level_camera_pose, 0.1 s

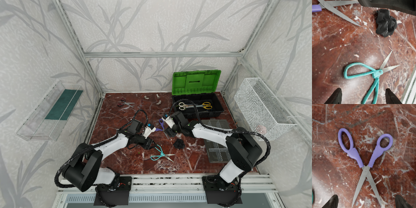R 75 789 427, -43 79 44, 69 -2 72, 66. L -32 802 324, 68 73 8, 60 -50 -63, 51. Camera 879, -1 77 63, 100 1 0
R519697357457579544569498572066 L492700331568573508560450437051

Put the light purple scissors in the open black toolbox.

R517696358454576546569498572066 L493696328577563512540467414052
